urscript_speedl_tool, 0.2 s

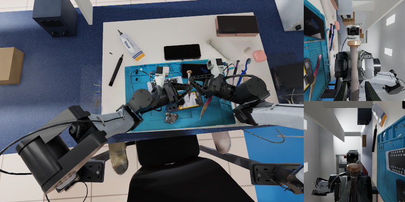R 142 481 185, -94 0 34, -1 100 0, 10. L 128 477 150, 94 0 34, 0 -100 0, 29. Camera 608, -1 98 22, 100 1 0

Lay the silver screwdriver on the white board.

speedl(in_tool([0.000, 0.000, 0.000, 0.00, 0.00, 0.00]), a=5) # right
rq_move(255) # right
speedl(in_tool([0.000, 0.000, 0.000, 0.00, 0.00, 0.00]), a=5) # left
rq_move(255) # left
